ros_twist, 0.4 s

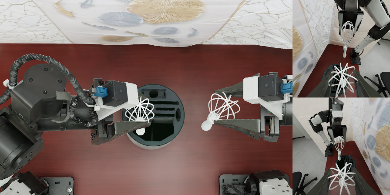R 178 -130 420, 7 95 -32, 99 -11 -11, 48. L 178 7 391, 5 -94 -34, -98 -11 14, 46. Camera 108 -1 954, 16 0 -99, -2 -100 0

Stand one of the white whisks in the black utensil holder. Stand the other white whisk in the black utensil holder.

right_twist: {linear: {x: -0.005, y: 0.059, z: -0.001}, angular: {x: 0.03, y: 0.00, z: -0.02}}
right_gripper: {position: 0.041}
left_twist: {linear: {x: -0.024, y: 0.006, z: -0.138}, angular: {x: -0.05, y: -0.14, z: 0.00}}
left_gripper: {position: 0.039}
